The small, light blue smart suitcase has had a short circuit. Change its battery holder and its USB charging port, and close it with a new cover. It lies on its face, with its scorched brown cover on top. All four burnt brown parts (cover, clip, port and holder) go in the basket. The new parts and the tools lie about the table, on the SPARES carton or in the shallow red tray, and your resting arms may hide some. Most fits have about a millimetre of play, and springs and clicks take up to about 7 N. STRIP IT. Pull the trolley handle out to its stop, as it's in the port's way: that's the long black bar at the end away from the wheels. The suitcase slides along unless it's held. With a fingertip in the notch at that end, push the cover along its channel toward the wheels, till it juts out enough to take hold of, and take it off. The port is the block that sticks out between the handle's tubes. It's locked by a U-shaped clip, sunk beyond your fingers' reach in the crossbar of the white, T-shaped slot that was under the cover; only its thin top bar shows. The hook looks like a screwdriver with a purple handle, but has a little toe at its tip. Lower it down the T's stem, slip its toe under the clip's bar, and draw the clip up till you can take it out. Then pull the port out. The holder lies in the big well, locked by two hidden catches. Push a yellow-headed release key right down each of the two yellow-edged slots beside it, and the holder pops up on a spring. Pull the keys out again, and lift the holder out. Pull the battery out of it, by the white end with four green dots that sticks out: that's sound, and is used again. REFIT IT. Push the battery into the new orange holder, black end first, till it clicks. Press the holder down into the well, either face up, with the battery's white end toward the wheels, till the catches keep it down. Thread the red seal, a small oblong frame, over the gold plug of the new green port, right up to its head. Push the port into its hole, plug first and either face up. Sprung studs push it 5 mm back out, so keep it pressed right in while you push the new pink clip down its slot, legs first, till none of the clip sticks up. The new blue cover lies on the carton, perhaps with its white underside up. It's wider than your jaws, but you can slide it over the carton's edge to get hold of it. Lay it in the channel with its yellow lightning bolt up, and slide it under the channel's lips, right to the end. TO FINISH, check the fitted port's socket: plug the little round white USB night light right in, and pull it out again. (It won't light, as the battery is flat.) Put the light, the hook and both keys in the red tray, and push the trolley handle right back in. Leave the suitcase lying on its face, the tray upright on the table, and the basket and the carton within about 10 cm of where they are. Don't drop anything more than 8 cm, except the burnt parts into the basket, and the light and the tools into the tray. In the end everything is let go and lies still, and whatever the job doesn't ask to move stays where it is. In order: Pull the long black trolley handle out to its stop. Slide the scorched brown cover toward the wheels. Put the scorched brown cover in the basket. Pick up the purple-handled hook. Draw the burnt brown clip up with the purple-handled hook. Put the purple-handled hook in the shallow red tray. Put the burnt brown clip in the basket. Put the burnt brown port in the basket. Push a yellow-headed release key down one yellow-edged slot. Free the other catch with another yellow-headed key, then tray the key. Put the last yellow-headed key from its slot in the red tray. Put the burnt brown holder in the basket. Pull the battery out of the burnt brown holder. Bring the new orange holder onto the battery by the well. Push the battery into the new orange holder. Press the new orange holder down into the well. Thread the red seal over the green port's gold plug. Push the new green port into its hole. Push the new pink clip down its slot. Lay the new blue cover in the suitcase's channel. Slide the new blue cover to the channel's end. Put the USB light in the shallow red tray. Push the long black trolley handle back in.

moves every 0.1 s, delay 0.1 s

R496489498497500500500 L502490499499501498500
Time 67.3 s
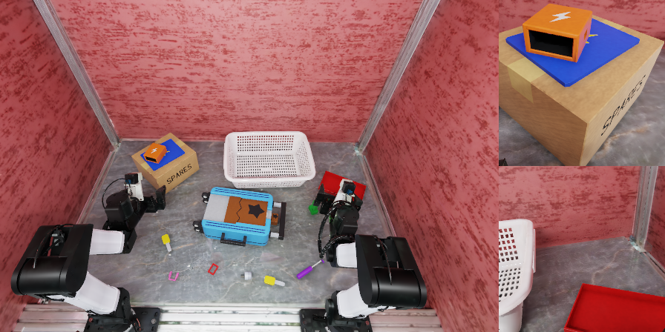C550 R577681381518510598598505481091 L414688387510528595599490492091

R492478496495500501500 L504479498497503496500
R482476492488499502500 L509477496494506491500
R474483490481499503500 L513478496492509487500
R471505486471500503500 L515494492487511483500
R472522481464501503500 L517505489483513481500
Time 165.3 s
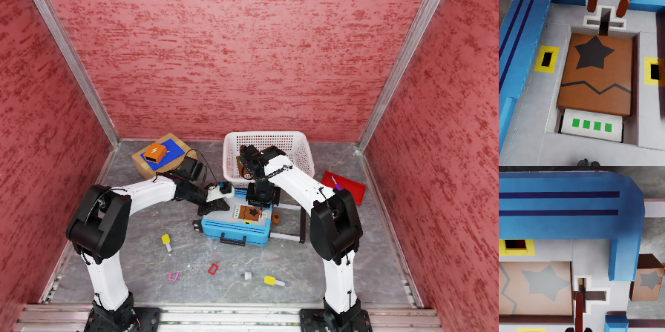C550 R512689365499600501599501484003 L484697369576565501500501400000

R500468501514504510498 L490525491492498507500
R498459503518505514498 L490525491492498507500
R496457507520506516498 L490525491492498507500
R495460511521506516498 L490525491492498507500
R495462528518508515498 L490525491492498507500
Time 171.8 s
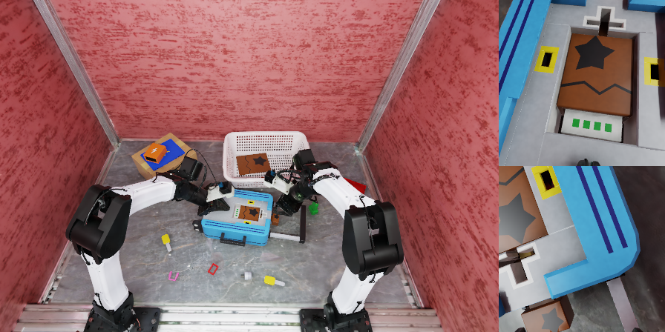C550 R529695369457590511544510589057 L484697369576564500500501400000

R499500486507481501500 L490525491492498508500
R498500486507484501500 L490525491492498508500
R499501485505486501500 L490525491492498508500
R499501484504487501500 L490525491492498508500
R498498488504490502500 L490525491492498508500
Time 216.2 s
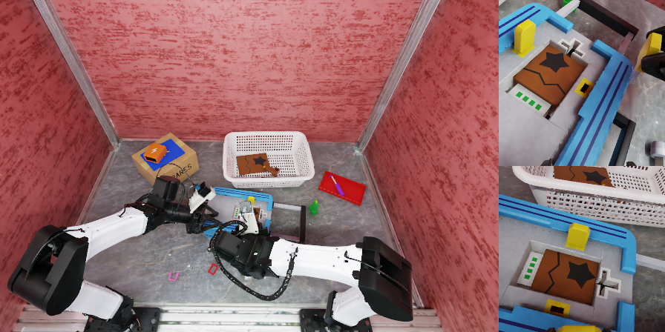C550 R503681349506549587599486502023 L477685353587548512530468410039

R494485522520514515490
R496487520519513514490
R498487518517511513490
R499485514514509511490
R500486510511507509490
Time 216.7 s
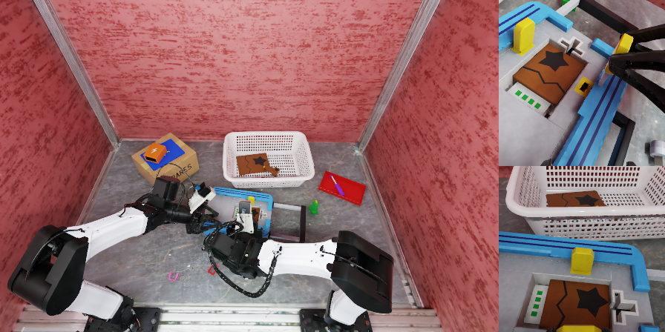C550 R501682355511537592599496490023 L477685353587548512530467411039

R501489507509506507490
R502493505508505505490
R502495505507505504490
R502495505507504504490
R502492504506504504490
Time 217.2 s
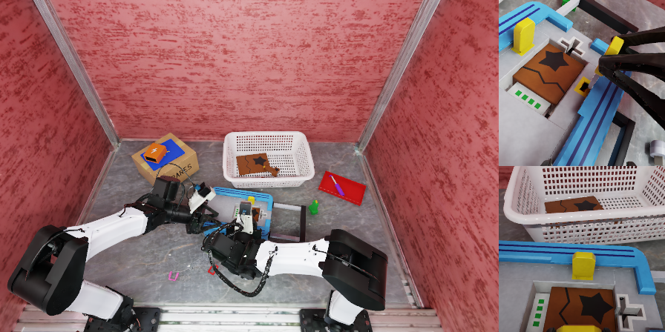C550 R500684356512535593599498488023 L477685353587548512530467411039

R502489504506503504490
R501487504506503504490
R501487504506503504490
R502487504505503503490
R502487504505503503490
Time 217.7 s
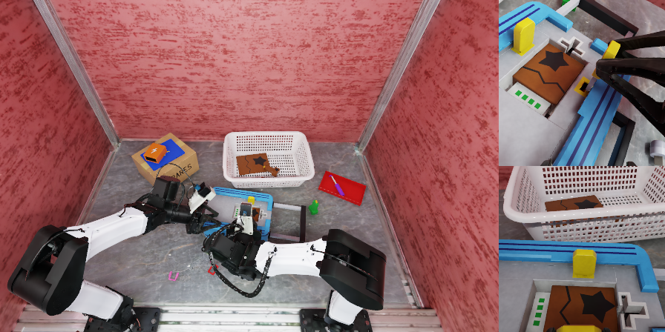C550 R500685356511534593599500488023 L477685353587548512530467411039

R502488504505503503490
R501490503504503502490
R501492502503502502490
R500494501
R499495501
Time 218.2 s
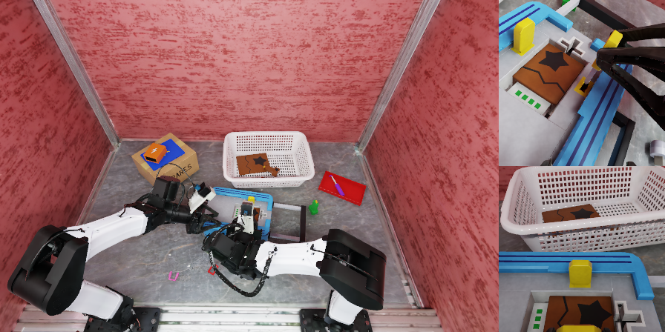C550 R501683356514530594599501485023 L477685353587548512530467411039

R498496500
R498496500
R498497500
R499497500
hold
hold
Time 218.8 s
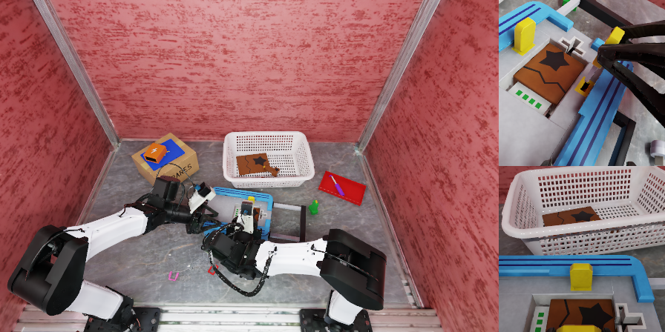C550 R501682357514530595599502485023 L477685353587548512531467411039

hold
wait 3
R500504499
R499506499
R499506499
R499506499
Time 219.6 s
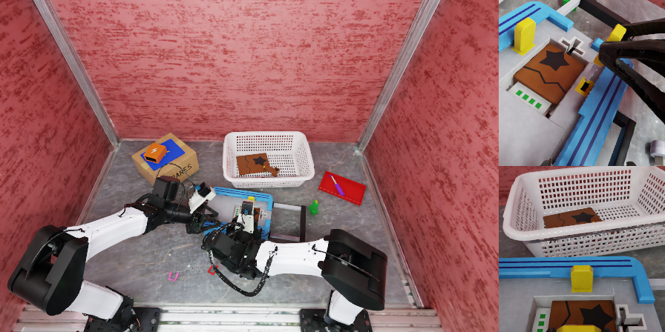C550 R501681357513530595599503485023 L477685353587548512531467411039

R499506499
R500506499
R500506500
R500506500
R500506500
R500505499
R501503499
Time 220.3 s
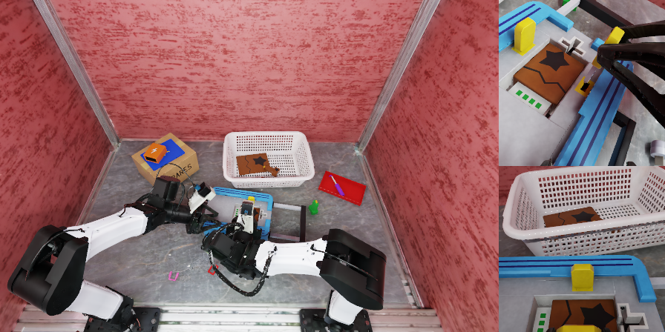C550 R501682357514530595599503485023 L477685353587548512531467411039

R501502499
R501502500
hold
hold
hold
R500500499
R500500498
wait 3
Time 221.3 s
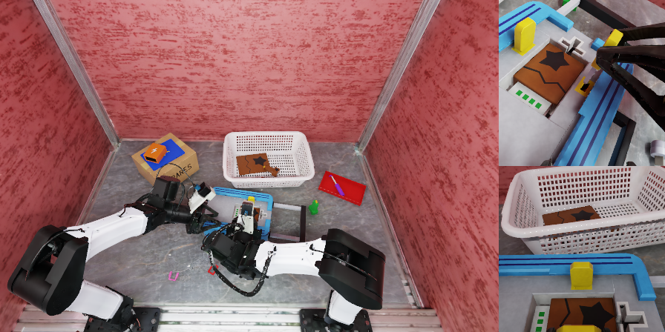C550 R501683357514530594599503485023 L477685353587548512531467411039

hold
R500503499
R500506499499500498490
R500509499499500497490
R500510499498500497490
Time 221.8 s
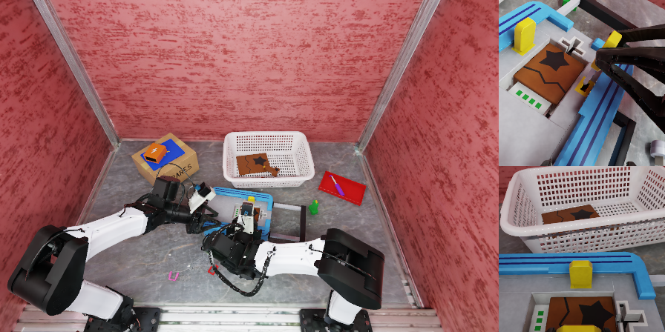C550 R501684357514530594599502484023 L477685353587548512531467411039

R500508499
R500507499
R499509500499500498490
R499509500
R500507500
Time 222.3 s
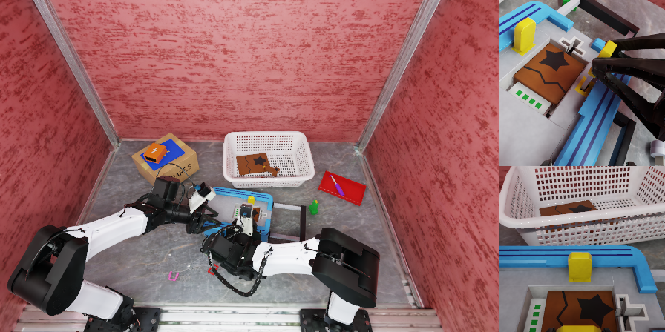C550 R501687356515531594599500484023 L477685353587548512531467411039

R501504500
hold
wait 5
R502511499498499498490
R502519498496499497490
R501519497496498497490
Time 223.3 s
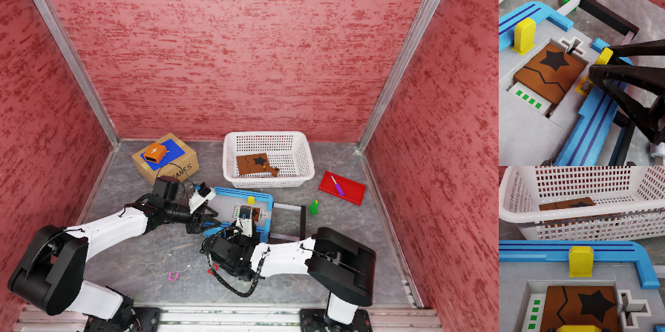C550 R501689356515531594599500484023 L477685353587548512531467411039

R501520497495498497490
R502522496494497497490
R502525495493497496490
R502527494492496496490
R502523495492496495490
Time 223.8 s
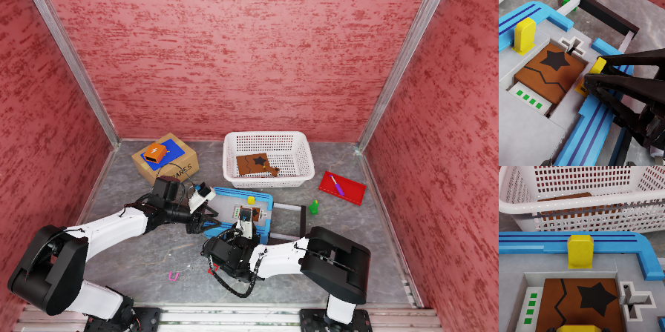C550 R501692356515532594599500484023 L477685353587548512531467411039

R502522495493497495490
R502522495493497495490
R502525494493496495490
R503528494492496495490
R503528494491496494490
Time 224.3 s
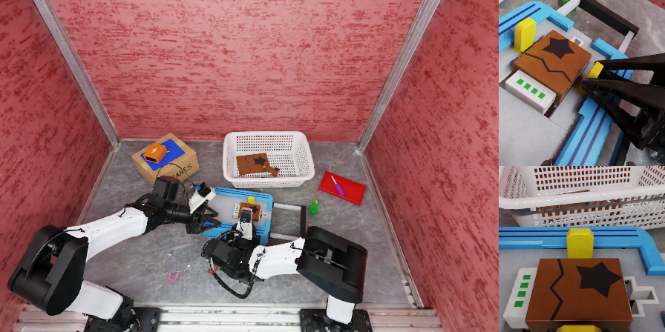C550 R501693356515530594599501484023 L477685353587548512531467411039

R503528494491496494490
R502528493490496494490
R502528493490495494490
R502528493490495494490
R502528494489495494490
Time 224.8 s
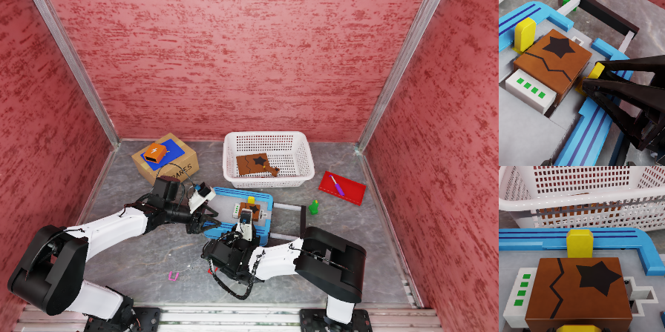C550 R501693356515529595599501484023 L477685353587548512531467411039

R502528494489495494490
R502528493489495494490
R502528493489495494490
R502529495489495494490
R503530497489495494490
R502530497489495494490
R502530497489495495490
R502529497489496495490
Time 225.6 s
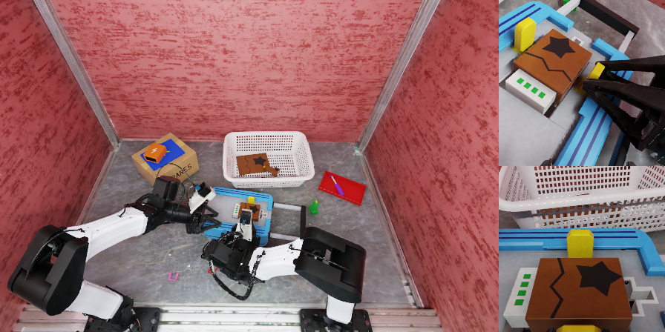C550 R501693356515528595599501484023 L477685353587548512531467411039

R502530497489496495490
R502529497489496495490
R502529497489496495490
R503530497489496495490
R503530497489496495490
R503531498489495495490
R503533500489495494490
R503533500489496495490
R503532499488496495490
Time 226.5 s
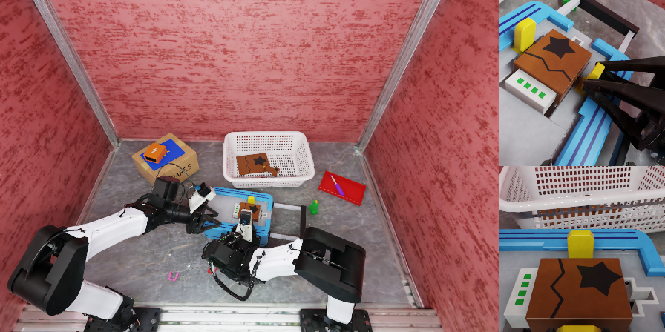C550 R501693356515527595599501484023 L477685353587548512531467411039

R503532499488496495490
R503532499487496495490
R503532499487496495490
R503532499487496495490
R503532499487496495490
R503533499487496495490
R503529498489496495490 L501502500503498504461
R502526498490496495490 L502504500506496507461
R502513499495498497490 L503506500510493512482
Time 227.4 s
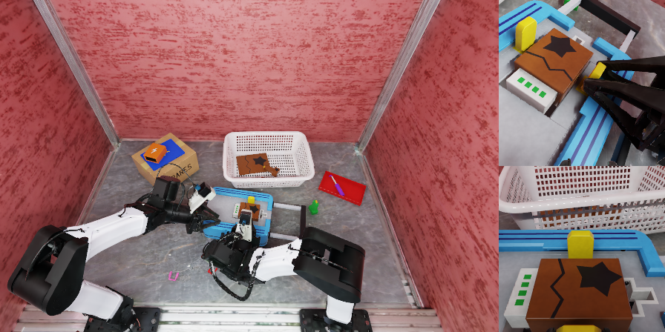C550 R501693356515527595599501484023 L478686353585550514532470410000

R501500501500500500490 L503507501513490515500
L501508505515488517500
L499509508515487517500
R501502501 L496508510513487515500
R501502501 L495507511511488513500
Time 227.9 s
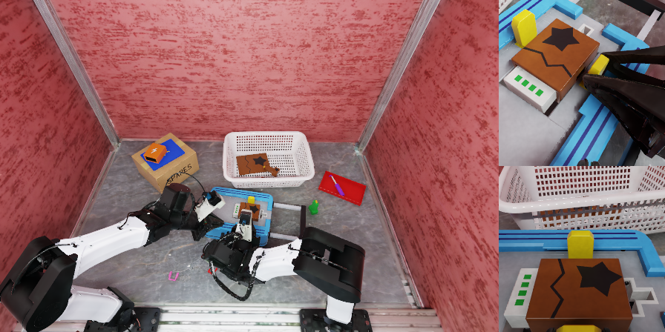C550 R501693356515527595599501484023 L481688351574562529543491410000

R501502501 L494509510508491509500
R501502501 L495512509506494505500
R501502501 L496516507504496503500
R501502501 L498517505502497501500
R501502501 L495524500498498504500
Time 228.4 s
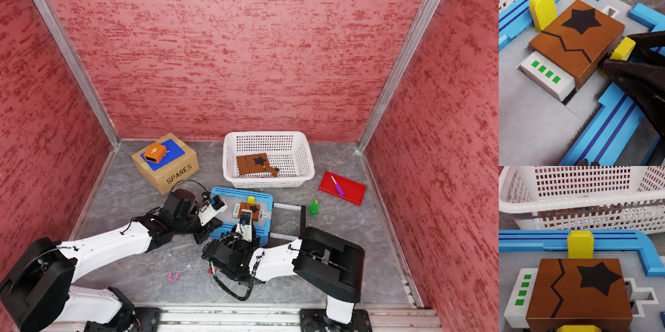C550 R501693356515527595599501484023 L479692352567565537549500413000

R501502501 L491529494495498507500
R501502501 L492524494495498506500
R501502501 L492524493494498506500
R501502501 L492524493494498506500
R501495501499499500508 L492524493494498507500
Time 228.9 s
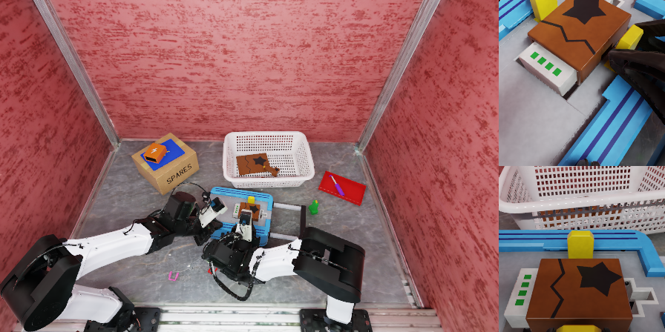C550 R501693356515527595599501484023 L479694352567564537549500413000

R501489501500499499500 L492524493493499507500
R501483501 L491524492493499507500
R501479500501500499500 L491524492493499507500
R501476500 L491524492493499507500
R501477500503501500500 L491524492493499507500
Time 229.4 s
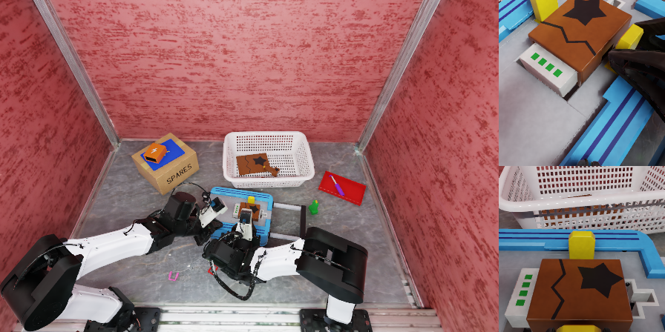C550 R501692356514529595599500485024 L479694353567564538549500413000

R501476500504501500500 L491524492493499507500
R501475500504501500500 L491524492493499507500
R500474500504501500500 L491523491493499507500
R500473500504501499500 L490522491493498507500
R500475500504501499500 L490523491493498507500
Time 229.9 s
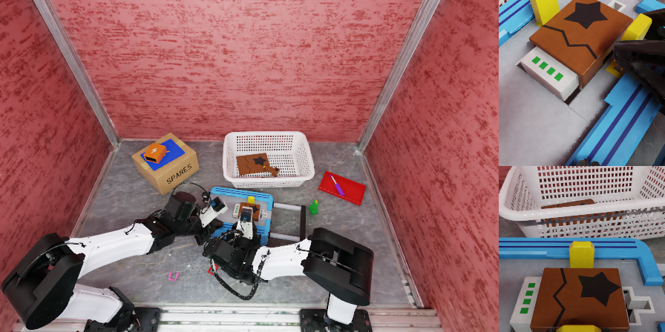C550 R501689356513528595599501486024 L479694353567564538549500413000

R500477500504501499500 L490522491493499507500
R500479500504501500500 L490523491493499507500
R500480500504502500500 L490523491493499507500
R500480501504502500500 L490523491493498507500
R501481501504502500500 L490523490493498507500
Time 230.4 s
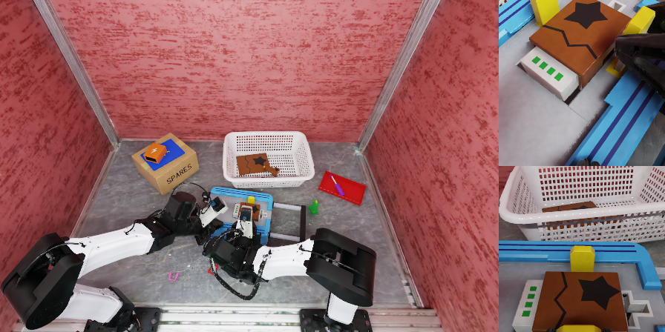C550 R501688356513528595599500486024 L479694353567564538549500413000

R501483501504502500500 L490523490493499507500
R502487500504502500500 L489523490493499507500
R500493500 L489524490493499507500
R498498501 L490523490493498507500
R496500501 L490523490492498507500
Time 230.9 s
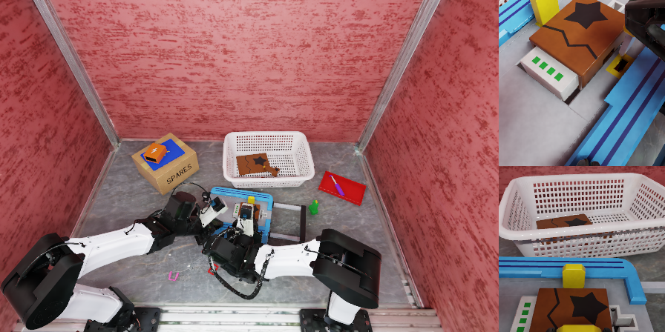C550 R502683356517524596599498483024 L479694353567564538549500413000

R496501501499499503500 L489524490492498507500
R496502501499499503500 L489523490493499507500
R496502500 L490523490493499507500
R496503500 L490523490493499507500
R496503500 L490523490492499507500
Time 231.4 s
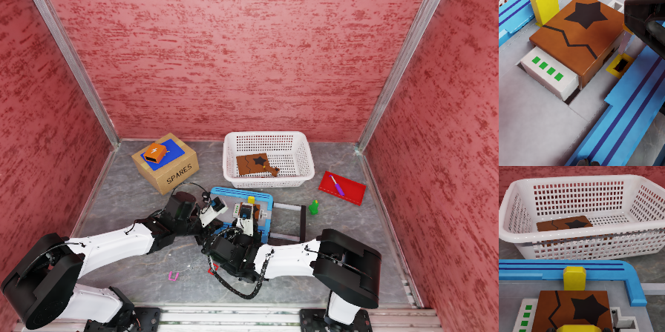C550 R502682357517523596599499483024 L479694353567564538549500413000

R498504500 L489523490493499507500
R498503500 L490523490493499507500
R499503500 L490523490493499507500
R499502500 L489524490492498507500
L489523490492498507500
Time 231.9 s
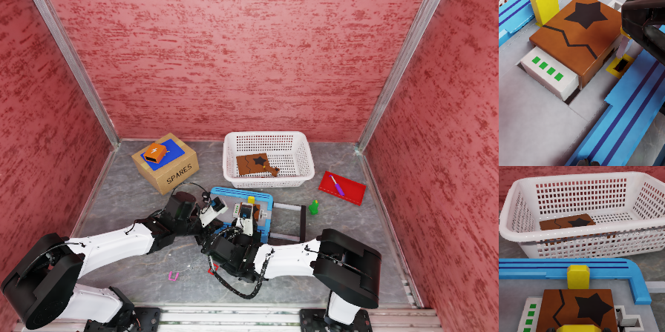C550 R501683357515525596599500484024 L479694353567564538549500413000

L489523490493499507500
L490523490493499507500
R503491501499500498490 L490523490493499507500
R506481502498500498490 L489524490492499507500
R516480507495501495490 L489524490492498507500
R528481511492503492490 L490523490493499507500
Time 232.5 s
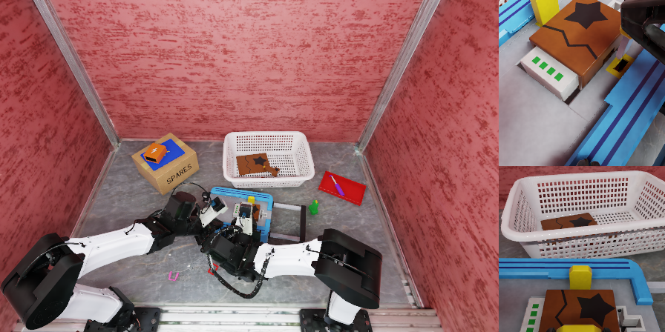C550 R501680357515526595599501484023 L479694353567564538549500413000

R537490515488504489490 L490523490493499507500
R539499514485503487490 L489523490493499507500
R541504513483502486490 L489523490493499507500
R542505513482502487490 L490524490492499507500
R531503509485500489490 L490523490492498507500
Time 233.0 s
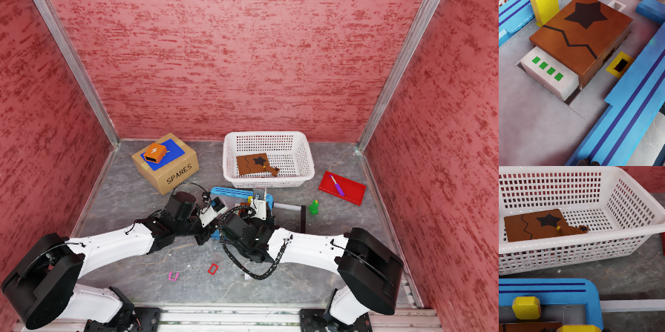C550 R517679365526538589596488477023 L479694353567564538549500413000

R530502509485500491490 L490523490492498507500
R532503510483500492490 L490523490493499507500
R533502511484500492490 L490523490493499507500
R538502513483501493490 L490523490493499507500
R537504511482499494490 L489523490493499507500
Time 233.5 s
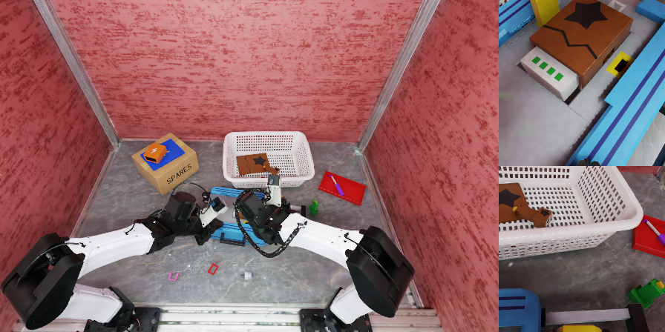C550 R530680371534551579594476474023 L479694353567564538549500413000

R536503511482499495490 L489523490493499507500
R536504512481499496490 L490524490493499507500
R535505512481499498490 L489524490492498507500
R534507512481498498490 L489524490492498507500
R535514511479498499490 L489523490493499507500
